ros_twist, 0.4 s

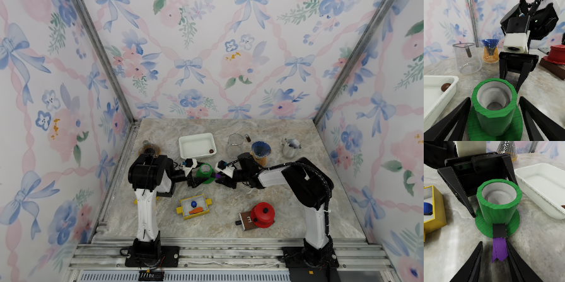R 336 45 20, 18 83 -53, 98 -22 -1, 38. L 356 118 48, 25 -96 -8, -97 -25 0, 79. Camera -120 83 879, 63 0 -78, 0 -100 1

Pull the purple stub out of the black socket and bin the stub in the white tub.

right_twist: {linear: {x: 0.000, y: -0.001, z: 0.001}, angular: {x: -0.01, y: -0.01, z: 0.00}}
right_gripper: {position: 0.034}
left_twist: {linear: {x: 0.001, y: -0.001, z: -0.001}, angular: {x: 0.00, y: 0.00, z: 0.00}}
left_gripper: {position: 0.076}
